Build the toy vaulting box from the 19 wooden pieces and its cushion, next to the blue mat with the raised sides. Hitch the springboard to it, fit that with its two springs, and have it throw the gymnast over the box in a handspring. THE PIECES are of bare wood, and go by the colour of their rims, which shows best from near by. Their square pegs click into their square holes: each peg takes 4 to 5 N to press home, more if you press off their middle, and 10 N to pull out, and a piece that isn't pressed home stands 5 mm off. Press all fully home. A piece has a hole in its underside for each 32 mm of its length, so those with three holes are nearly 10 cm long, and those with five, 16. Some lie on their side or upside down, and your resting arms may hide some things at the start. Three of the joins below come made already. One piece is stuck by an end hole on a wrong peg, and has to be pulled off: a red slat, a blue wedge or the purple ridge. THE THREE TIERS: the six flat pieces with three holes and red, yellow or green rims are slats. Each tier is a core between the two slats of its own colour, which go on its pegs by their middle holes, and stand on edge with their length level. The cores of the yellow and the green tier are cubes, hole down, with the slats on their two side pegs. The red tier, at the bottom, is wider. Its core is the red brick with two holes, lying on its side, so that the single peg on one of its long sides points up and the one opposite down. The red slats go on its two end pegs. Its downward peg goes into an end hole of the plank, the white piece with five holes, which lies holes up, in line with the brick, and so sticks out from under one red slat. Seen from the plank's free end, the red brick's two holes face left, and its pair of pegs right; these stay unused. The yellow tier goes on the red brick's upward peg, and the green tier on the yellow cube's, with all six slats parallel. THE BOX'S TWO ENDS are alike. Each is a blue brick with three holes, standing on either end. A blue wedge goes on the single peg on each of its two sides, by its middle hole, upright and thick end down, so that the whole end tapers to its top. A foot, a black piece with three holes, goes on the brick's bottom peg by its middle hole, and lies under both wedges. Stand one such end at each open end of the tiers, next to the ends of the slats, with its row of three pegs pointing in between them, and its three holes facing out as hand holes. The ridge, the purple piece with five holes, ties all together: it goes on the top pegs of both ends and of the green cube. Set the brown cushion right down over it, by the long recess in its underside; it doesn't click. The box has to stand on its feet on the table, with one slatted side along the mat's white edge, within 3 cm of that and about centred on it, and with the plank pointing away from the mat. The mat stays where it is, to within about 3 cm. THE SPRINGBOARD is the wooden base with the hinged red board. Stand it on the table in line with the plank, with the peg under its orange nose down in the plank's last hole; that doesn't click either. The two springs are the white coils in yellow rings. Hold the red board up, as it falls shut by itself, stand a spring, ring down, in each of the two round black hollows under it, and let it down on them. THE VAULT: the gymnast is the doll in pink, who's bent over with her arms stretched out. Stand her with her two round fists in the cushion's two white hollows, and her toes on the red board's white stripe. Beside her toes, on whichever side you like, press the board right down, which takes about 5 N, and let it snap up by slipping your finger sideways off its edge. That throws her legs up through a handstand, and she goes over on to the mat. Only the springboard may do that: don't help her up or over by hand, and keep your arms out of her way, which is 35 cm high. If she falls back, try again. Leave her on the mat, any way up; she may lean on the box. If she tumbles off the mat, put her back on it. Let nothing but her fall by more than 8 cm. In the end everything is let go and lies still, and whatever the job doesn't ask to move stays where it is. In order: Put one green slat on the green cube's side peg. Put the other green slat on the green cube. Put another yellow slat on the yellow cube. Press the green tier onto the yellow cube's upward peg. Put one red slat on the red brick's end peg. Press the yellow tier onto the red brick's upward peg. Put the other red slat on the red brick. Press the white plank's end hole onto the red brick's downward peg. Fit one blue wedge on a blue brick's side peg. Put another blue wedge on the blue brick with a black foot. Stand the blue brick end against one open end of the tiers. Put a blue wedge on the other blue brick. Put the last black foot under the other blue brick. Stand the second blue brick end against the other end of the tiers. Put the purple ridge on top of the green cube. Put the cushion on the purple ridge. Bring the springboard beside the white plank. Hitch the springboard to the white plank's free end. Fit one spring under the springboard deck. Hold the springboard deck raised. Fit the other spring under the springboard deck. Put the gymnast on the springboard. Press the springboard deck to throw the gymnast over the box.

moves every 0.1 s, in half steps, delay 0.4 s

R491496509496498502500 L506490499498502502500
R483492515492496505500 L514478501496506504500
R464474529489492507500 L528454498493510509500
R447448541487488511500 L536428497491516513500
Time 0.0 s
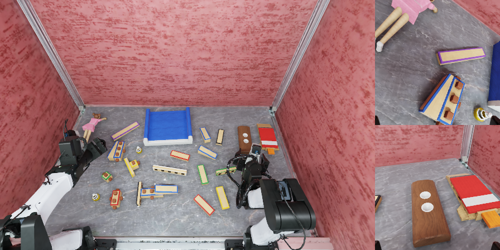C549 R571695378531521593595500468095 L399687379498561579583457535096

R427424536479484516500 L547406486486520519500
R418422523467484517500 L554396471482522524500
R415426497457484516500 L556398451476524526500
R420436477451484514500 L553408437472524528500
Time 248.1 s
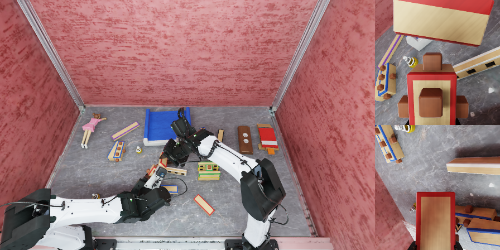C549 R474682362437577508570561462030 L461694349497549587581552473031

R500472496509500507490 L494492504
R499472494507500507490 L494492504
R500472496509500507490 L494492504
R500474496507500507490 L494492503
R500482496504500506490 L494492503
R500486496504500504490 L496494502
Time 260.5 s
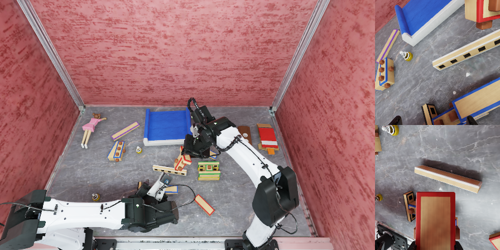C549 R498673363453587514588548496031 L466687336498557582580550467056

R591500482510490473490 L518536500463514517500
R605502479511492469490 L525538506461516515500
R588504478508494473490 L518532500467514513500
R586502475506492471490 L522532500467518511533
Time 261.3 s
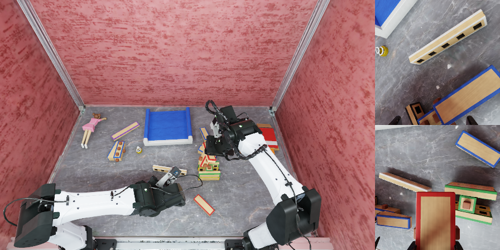C549 R521669362468590528595531508031 L472692340499576565574544450072

R577506467498490472490 L553530512464534497500
R574508468496492474490 L568528522461540491500
R564510468494494476490 L576526526461546485500
R540512471492494483490 L580522521464552481500
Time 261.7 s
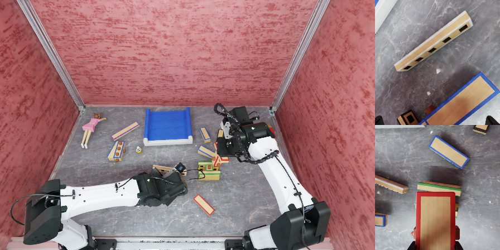C549 R533668360478592534597519512031 L476695342504583556570538439088

R526516476491496487490 L582518517466554477500
R520518478489498491490 L582514517472556474500
R516518479489500493490 L582510517475558470500
R516516479489502493490 L580506517481558467500
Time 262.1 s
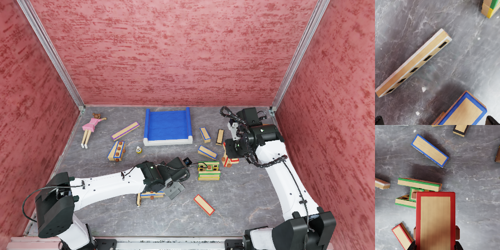C549 R541667359485592536598510515031 L484697349516590541561524424088

R516516481489502493490 L580502517483558465500
R516514481490502495490 L578496519489558463500
R514514481490502495490 L576490520490556459500
R514514481490502495490 L568490520494554458500
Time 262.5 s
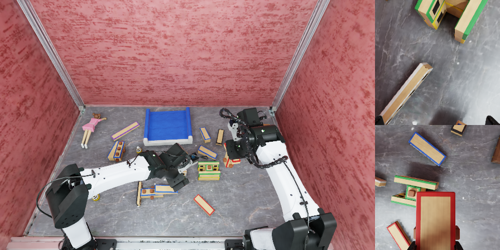C549 R541667358486592536598509516031 L493699355534591526544509411088

R514514481490502495490 L560492517497550460500
R514514481490502495490 L551492512499544466500
R514514481490502495490 L545496506499538470500
R513514483492502495490 L539498505500532474500
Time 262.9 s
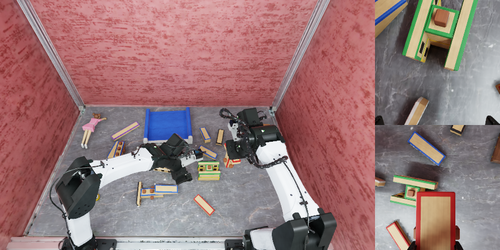C549 R542667358486592536598509516031 L502700360551585513525500403088

R509510487494500497490 L532502503500528476500
R505506492 L526502504498522480500
R504502496 L522506500496518482500
R504500498 L520510498495516486500
